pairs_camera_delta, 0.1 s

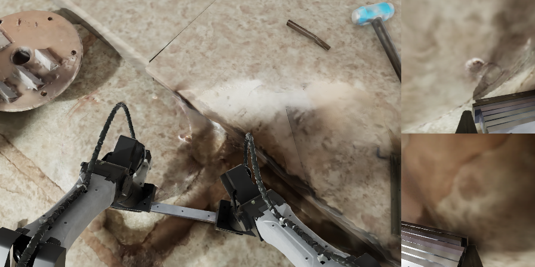R 63 221 872, -27 35 90, 95 27 19, 0. L -140 174 879, 21 39 89, 96 8 -26, 0. Camera 904, 0 -38 -93

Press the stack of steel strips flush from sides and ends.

R: position x=-5 y=-5 z=+2 rotation rx=+1.9 ry=-1.8 rz=-0.5 | L: position x=+20 y=+10 z=+2 rotation rx=-2.0 ry=+4.9 rz=-1.4
